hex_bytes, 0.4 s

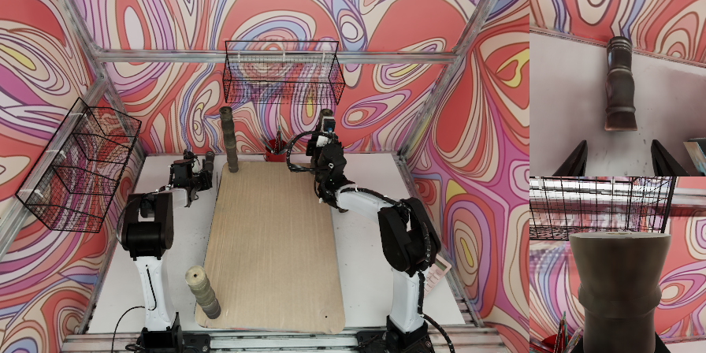R 192 601 689, 8 -11 99, 100 0 -8, 35. L -237 842 679, 13 60 79, 96 -26 4, 55. Camera 894, 0 78 63, 100 -1 0

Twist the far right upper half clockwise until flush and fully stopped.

8087F876E7ED81180845987C7FA9327C384C89945C
